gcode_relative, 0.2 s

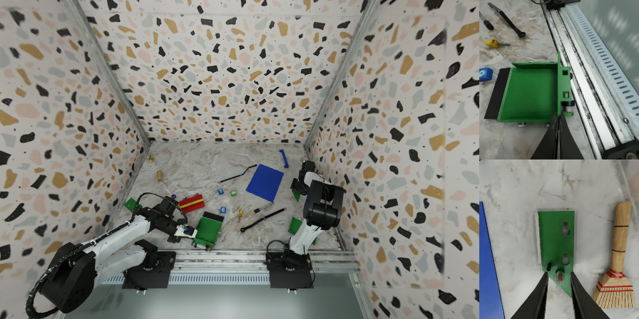R 351 -420 27, 25 -12 -96, -44 -90 0, 32. L 85 135 53, -18 -69 -70, -96 27 -3, 4. Camera -133 -52 872, 64 -3 -76, 0 -100 4

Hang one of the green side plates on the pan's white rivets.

T1 G91 G1 X-0.3 Y0.3 Z0.0 A0.0 B0.0 C0.0 S32.4
T2 G91 G1 X0.0 Y0.0 Z0.0 A0.0 B0.0 C0.0 S0.0
